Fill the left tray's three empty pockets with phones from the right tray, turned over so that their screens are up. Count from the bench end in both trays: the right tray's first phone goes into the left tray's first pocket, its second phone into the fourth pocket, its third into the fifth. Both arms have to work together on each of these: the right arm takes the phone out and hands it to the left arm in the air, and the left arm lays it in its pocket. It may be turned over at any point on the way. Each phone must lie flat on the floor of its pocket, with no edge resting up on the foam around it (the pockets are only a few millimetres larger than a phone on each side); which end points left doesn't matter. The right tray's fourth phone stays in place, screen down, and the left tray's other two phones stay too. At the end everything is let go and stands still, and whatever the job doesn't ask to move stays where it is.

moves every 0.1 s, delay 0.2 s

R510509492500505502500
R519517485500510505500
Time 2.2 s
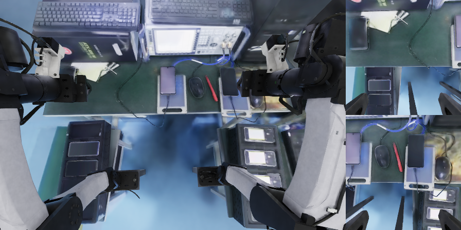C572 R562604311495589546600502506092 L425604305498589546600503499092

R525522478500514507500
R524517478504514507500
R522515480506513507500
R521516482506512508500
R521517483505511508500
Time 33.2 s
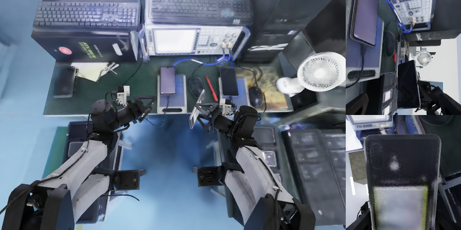C572 R524651305424531558519595474080 L481641310581523554526403502092

R462461495520484511490 L516488493503514487500
R465461496520484511490 L515487492504513488500
R467462496519484511490 L514487493504513488500
R478463498518489509490 L511486493505510491500
R481464500517491509490 L512485493505509493500
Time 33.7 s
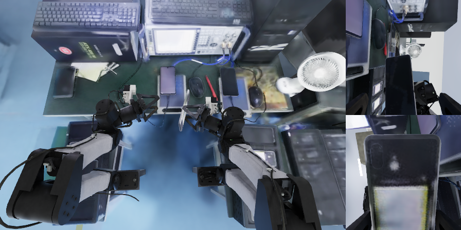C572 R510648302413519545513598484080 L486641310589512544512401502092

R482467501515491509490 L512485493506508495500
R480471500513491508490 L513489495504507495500
R482470500513492507490 L511491497503506496500
R484467502515493507490 L509491498504505496500
R486469504514494507490 L508489499505504497500
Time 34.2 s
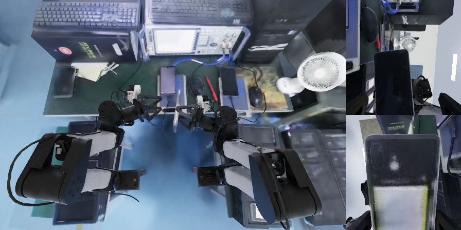C572 R503647301408511537508599488080 L489640309593505538505400502092

R487470505513494507490 L509490499505504497500
R487469505514494507490 L509490499504504497500
R487467506514494507490 L508491500504504497500
R490468506514495506490 L506490501504503498500
R492469505513496505490 L504489502505503498500
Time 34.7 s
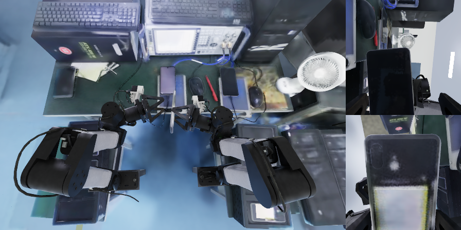C572 R499647300406508533505599489080 L491640308594503535503400503092

R494470505513497505490 L504489502505502498500
R495472505512497505490 L504490501505502498500
R495472505512497505490 L503491501505502499500
R495473505512497504490 L503493501504502499500
R496476504511497504490 L502495500503502500500
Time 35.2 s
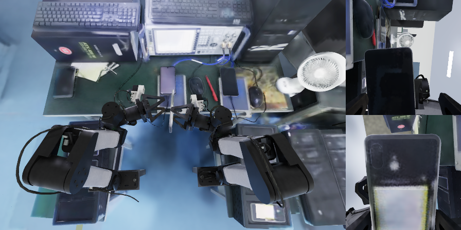C572 R498645301405506531504600491080 L492639308594502534501400502092

R497483501508498503490 L501498500
R499489500505499502490
R499495500
R500498501
hold
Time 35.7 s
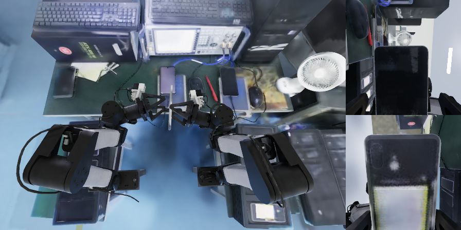C572 R497639302404500529500600500080 L492637308595500532501400499092

hold
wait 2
L505501499
L509501499
L511500499
L508500502
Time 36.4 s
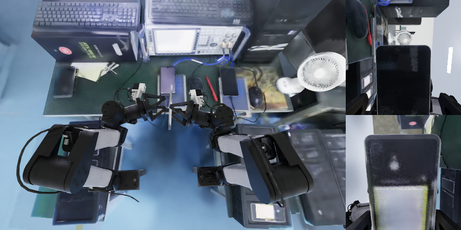C572 R497639302404499529500600501080 L493637307595500531501400498092

L506500504500497500500
L506500504500497500500
L507501504500497500500
L506501504500496500500
L503502505499496500500
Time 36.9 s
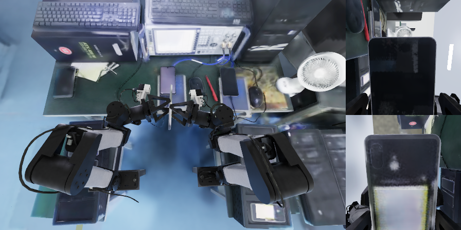C572 R497639302404499529500600501080 L497637306596500528501400498092

L500501506499496500500
L499501505499497500500
L499501505499497500500
L499502504499497500500
L499502504499497500500
L499502504
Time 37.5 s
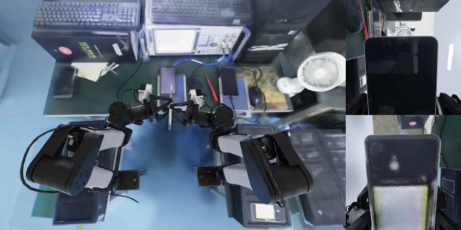C572 R497639302404499529500600501080 L499637306596500529501400497092

L500501502
hold
hold
hold
hold
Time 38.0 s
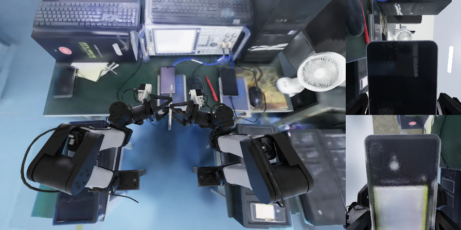C572 R497639302404500529500600501080 L499637307595500531501400498092

L500501500500500500476
L500501500500500500476
L500500499500500500487
L500499499500500500488
L500499499500500500488
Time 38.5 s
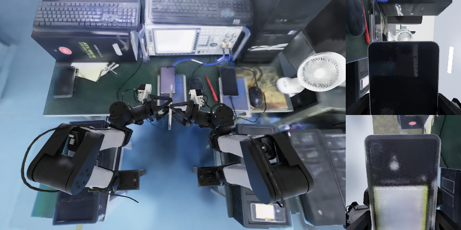C572 R497639302404500529500600501080 L499637307595500532501400498080

L500499499500500500488
R500500500500500500514
R500500500500500500512
R500500500500500500510
L500497500
L500496500
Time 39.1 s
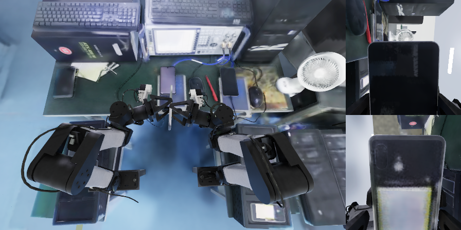C572 R497638302404499529500600501090 L499638307595502532502400500080

L500496499
R515502500499506497500 L485497499502495502490
R531504501498511494500 L471498499501490504490
R532506500498512493500 L470499498501489505490
R535517504493513491500 L464508500497486507490
R534533507484513490500 L463515500494484508490
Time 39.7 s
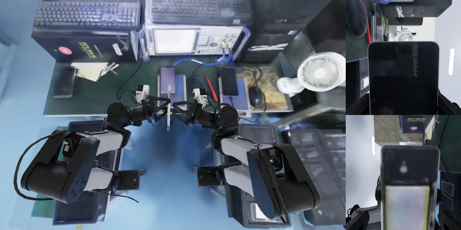C572 R502635303406499535501600506091 L495637306593502535503400498080

R529536506482511492500 L467516500493486507490
R532536507482512492500 L464519500492486507490
R532535509482511492500 L462522500490487508490
R534530511484511493500 L462523498490487507490
R536528508485512493500 L461524496490487508490
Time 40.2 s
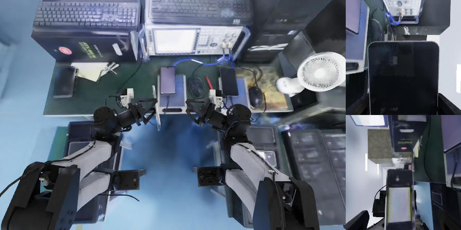C572 R514640307414511550511599497091 L483639307585510552510401504080

R536530503485511492500 L461527494488488508490
R532529499485510493500 L463526494488489507490
R533528495485511492500 L463526492488489507490
R535529489485512492500 L463527491488489507490
R531527487486511493500 L467523491490490507490
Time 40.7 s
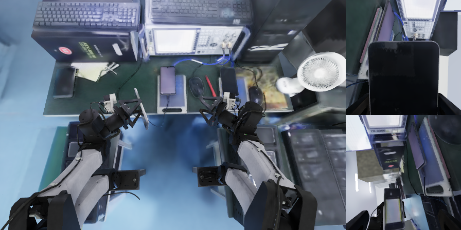C572 R529648311426526562518596481091 L466645308572524566517403517080

R532526483485510493500 L467521490490490507490
R532526480484510493500 L467519489490490507490
R530522480485510493500 L469515491491491507490
R529522477485509493500 L468512490491491507490
R529523474484509493500 L467509490491491507490
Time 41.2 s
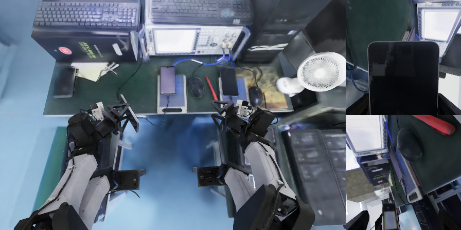C572 R544655308441542569523591465091 L452654305556539573521408533080

R529521475484508494500 L468506492493491507490
R528521473483508495500 L467507490492492507490
R528522471482508495500 L467509489491492507490
R525522471483507497500 L468507490492492507490
R524524470481507497500 L468510489491493507490
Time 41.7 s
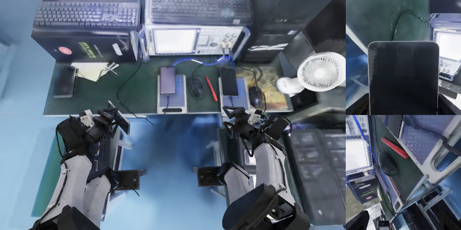C572 R559660303458557571527582450091 L438660302540552575523415547080

R525524470481507497500 L467514487489492506490
R523522472482506497500 L469513488489493505490
R524523471482507497500 L469514487489492506490
R525525471481507497500 L468515487489492506490
R523524472482507498500 L469515487490492506490
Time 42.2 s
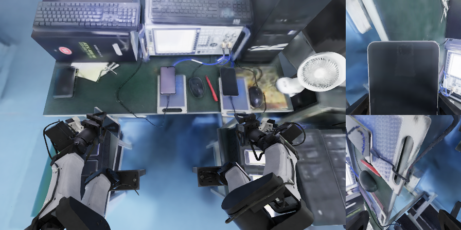C572 R573666295474571565528570434091 L424665298524565572524424560080

R524526472482508498500 L467518488490492506490
R525527471482509498500 L467519490490491506490
R523527473483508498500 L468518492491492506490
R525528473484509496500 L464517496492491508490
R528528474484509494500 L461517500492490510490
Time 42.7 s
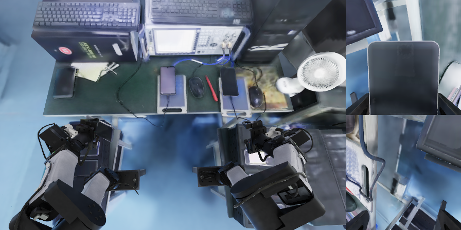C572 R585674286487584553524555420091 L413675292510577563521437574080

R527527475485509495500 L462515502493490509490
R526529474484510495500 L461518503492489510490
R528531473484511494500 L459520505492488510490
R525528475485510494500 L462518505493488509490
R525530473484511495500 L462521507493488509490
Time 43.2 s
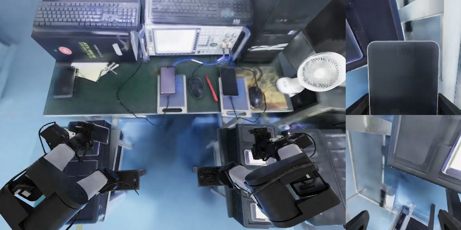C572 R596682279500592539519539410091 L403684289496586551518450585080

R524532472484512495500 L462523509492487510490
R522532472485513496500 L465523510492488509490
R522534472485513495500 L467525510492488509490
R522534473485513494500 L467526509492488509490
R519535474485513495500 L469528508492488508490
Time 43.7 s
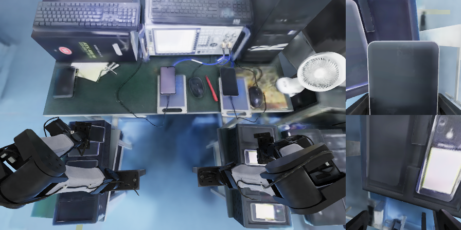C572 R607692272513596524513522403091 L392696290483591538512464593080

R513527478488511497500 L477520505495490507490
R512521480491510497500 L480515504496491506490
R512518481492509497500 L482513503497492505490
R510519481493509499500 L483515504497493503490
R507518483493508500500 L486515502497494502490
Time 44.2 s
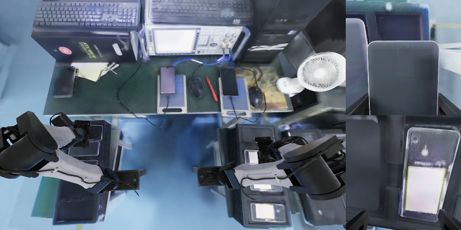C572 R614701266521597511506510401091 L384704292472592527506473596080

R505516484494507500500 L489513500497495502490
R503514486494506501500 L491512499497495502490
R501514485495506502500 L492511499497495501490
R500514485495506502500 L492511500497495501490
R498515485495506502500 L492511500497495501490
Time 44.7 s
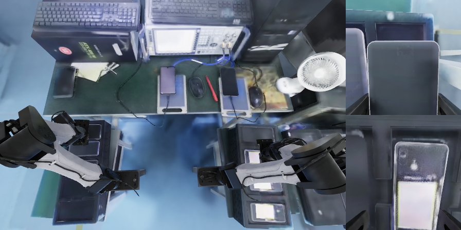C572 R618705264526596506502505400091 L379708294468592524503476597080

R496514486495505503500 L494510499498496500490
R494512488495504503500 L497509498498497500490
R494510489496504503500 L498507497498497500490
R492509489496504504500 L498506497498497500490
R491510490496504505500 L498506497498497499490
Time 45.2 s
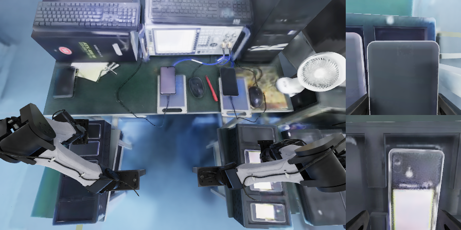C572 R621706262528596503500504400091 L377710294466591522502477597080

R490510489496504505500 L499506497499497499490
R490509490497504505500 L500505497
R492505493498503504500 L501503496
R493503495498502503500 L500502497
R494502497 L500501498
